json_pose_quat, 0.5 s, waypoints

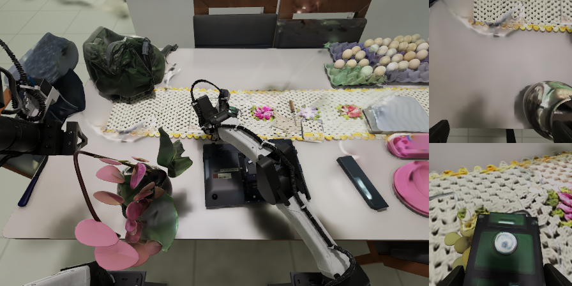R 585 -31 45, 75 -30 -59, -32 -94 7, 73. L 277 353 319, 50 1 -87, -1 -100 -2, 94. Camera 3 3 719, 56 1 -83, 1 -100 -1
{"right": {"position": [0.585, -0.031, 0.045], "rotation": [0.105, 0.881, -0.130, 0.442], "gripper": 0.073}, "left": {"position": [0.277, 0.353, 0.319], "rotation": [0.007, -0.966, 0.005, -0.257], "gripper": 0.094}}

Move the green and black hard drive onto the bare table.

{"right": {"position": [0.585, -0.031, 0.085], "rotation": [0.091, 0.873, -0.139, 0.458], "gripper": 0.033}}
